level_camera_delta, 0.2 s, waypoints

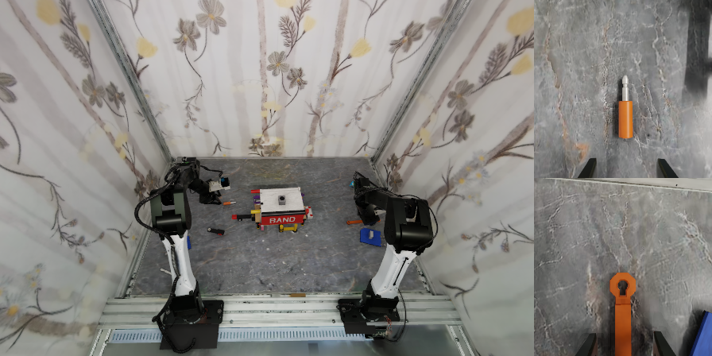R 479 875 485, 50 87 5, 12 -1 -99, 39. L -215 839 569, 50 86 7, 15 -1 -99, 41. Camera 893, 1 77 64, 100 -1 0

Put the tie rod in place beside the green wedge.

R500500500500500500498 L500500500500500500501
